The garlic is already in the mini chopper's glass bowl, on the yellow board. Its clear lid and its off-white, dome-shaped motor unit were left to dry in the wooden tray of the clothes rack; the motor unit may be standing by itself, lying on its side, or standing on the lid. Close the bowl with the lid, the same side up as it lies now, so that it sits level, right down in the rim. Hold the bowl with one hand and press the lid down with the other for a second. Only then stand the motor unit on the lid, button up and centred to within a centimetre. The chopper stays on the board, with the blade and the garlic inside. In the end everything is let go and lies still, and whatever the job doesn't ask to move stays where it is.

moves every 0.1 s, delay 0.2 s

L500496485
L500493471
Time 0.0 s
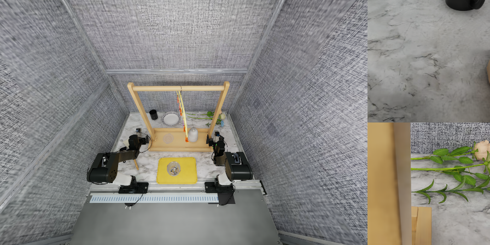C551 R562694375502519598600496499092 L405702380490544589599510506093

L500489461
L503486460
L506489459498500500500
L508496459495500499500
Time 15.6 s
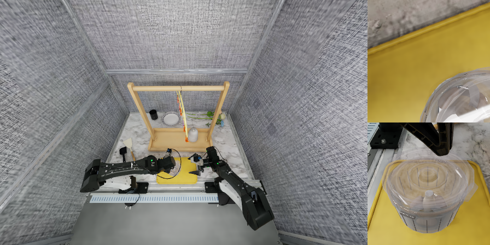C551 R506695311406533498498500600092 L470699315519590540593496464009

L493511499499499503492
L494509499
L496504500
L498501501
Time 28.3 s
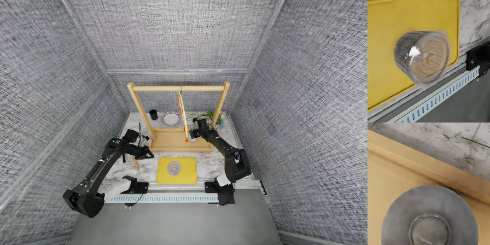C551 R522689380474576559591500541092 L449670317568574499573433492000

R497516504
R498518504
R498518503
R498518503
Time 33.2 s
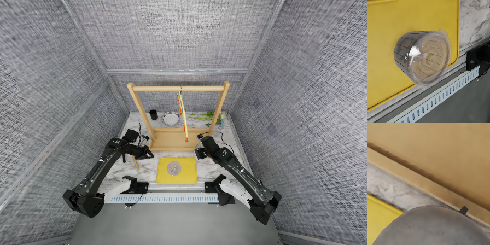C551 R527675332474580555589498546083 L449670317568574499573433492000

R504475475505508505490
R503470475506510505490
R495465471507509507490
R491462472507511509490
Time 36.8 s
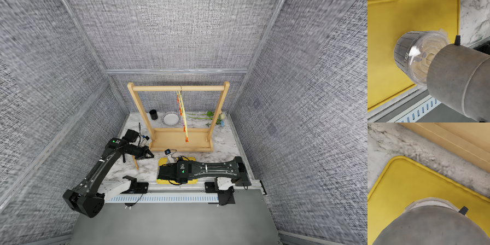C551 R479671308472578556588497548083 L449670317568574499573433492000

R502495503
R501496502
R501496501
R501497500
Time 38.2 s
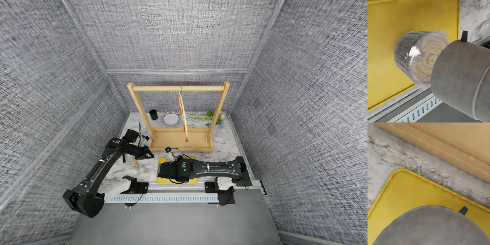C551 R479669310470575558588499547083 L449670317568574499573433492000

R499519501
R498514500
R498510500
R499510500
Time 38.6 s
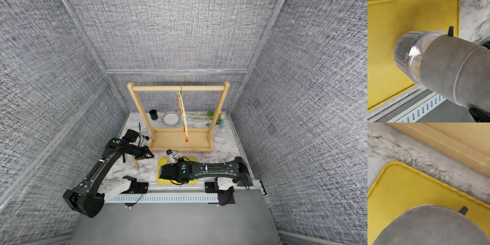C551 R480676310471576558588497547083 L449670317568574499573433492000

R500510499
R501510499
R502510500
R502511500
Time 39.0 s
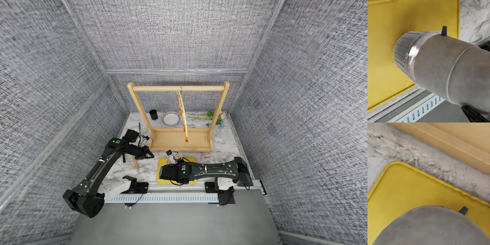C551 R479678310470575559588499547083 L449670317568574499573433492000

R502509500
R502507499
R502507499
R502507499
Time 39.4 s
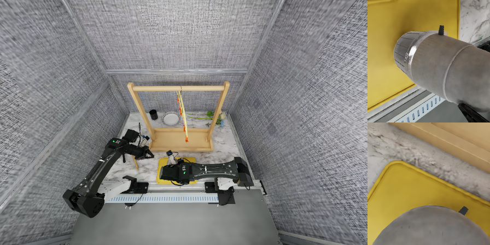C551 R479679310470575559588499547083 L449670317568574499573433492000

R502507499
R502507499
R502507499
R502507499
R502507499
R502507499
R502507499
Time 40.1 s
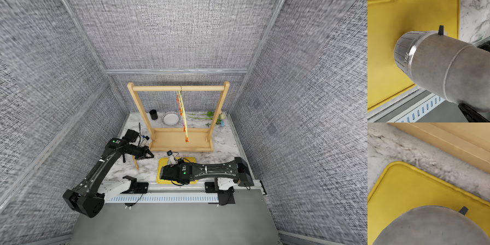C551 R479679310469575559588500547083 L449670317568574499573433492000

R502507499
R502506499
R502506499
R502506499
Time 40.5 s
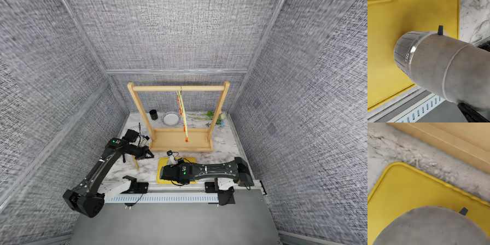C551 R479679310469574559589500547083 L449670317568574499573433492000

R502506499
R502506499
R502505499
R502505499
R502505499
R502505499
R502505499499500498514
R502505499499500498511
R502505499499500498510
R500498499
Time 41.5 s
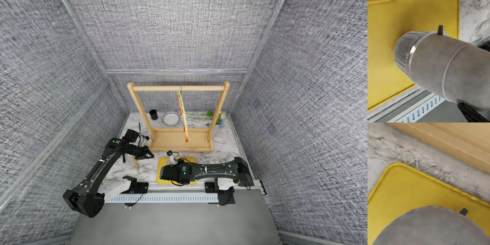C551 R479680310470575559589499546087 L449670317568574499573433492000

R500494499
R500494499
R502485494
R505476489
R509460481
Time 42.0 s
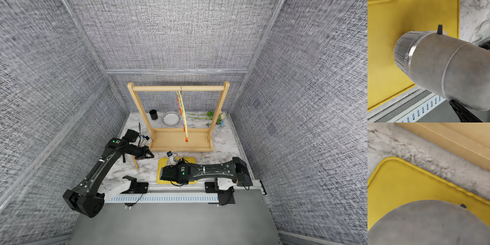C551 R480682310472576559589497546092 L449670317568574499573433492000

R512449474
R516442471
R520442472
R519461483502503499500
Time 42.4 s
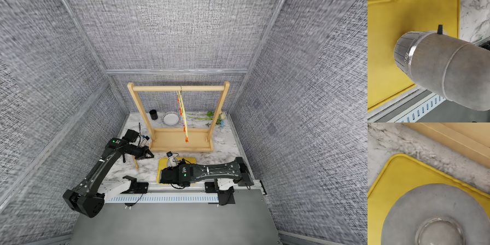C551 R481672304470576557588499548092 L449670317568574499573433492000

R516480493502503498500
R511497501502503496500
R506500501502502498500
R501498500
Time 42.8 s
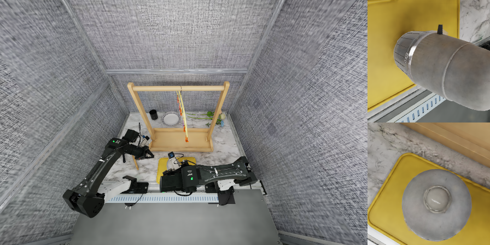C551 R485660298469576557588500547092 L449670317568574499573433492000

R499497500
R498497500
R497498499
R497498499
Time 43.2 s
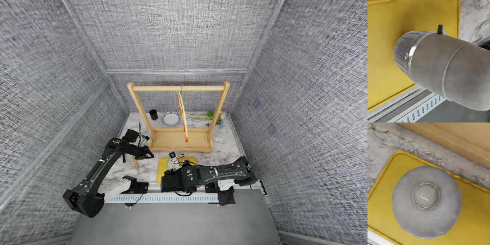C551 R486660299472576558589498546092 L449670317568574499573433492000

R497498499
R498498500
hold
hold
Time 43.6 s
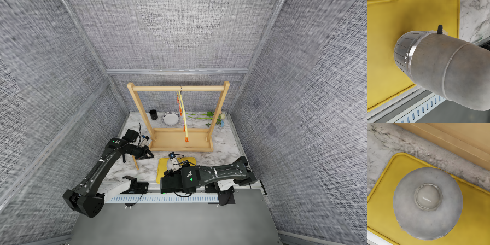C551 R486660299471576559589498546092 L449670317568574499573433492000

hold
L500500500500500500540
L500500500500500500540
L500500500500500500540
L500500500500500500540
L500500500500500500540
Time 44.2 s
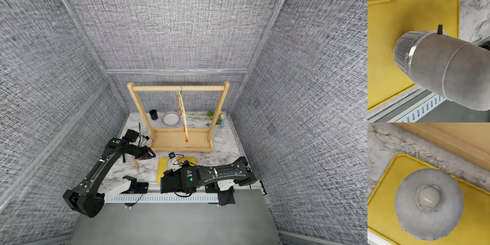C551 R486660299471575559589499546092 L449670317568574499573433492043

L500500500500500500525
L500500500500500500510
hold
hold
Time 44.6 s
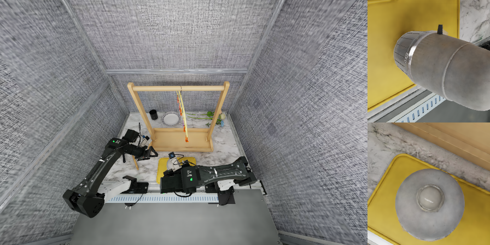C551 R485660299471575559589499546092 L449670317568574499573433492090

hold
hold
hold
hold
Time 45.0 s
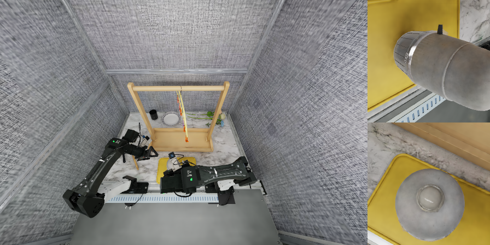C551 R485660299471575559589499546092 L449670317568574499573433492091

hold
hold
hold
hold
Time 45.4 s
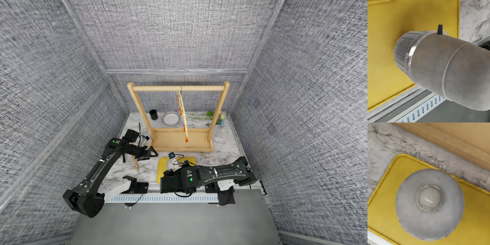C551 R485660299471575559589499546092 L449670317568574499573433492091

hold
hold
hold
hold
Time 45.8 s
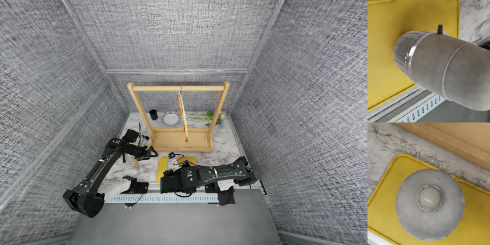C551 R485660299471575559589499546092 L449670317568574499573433492091

done
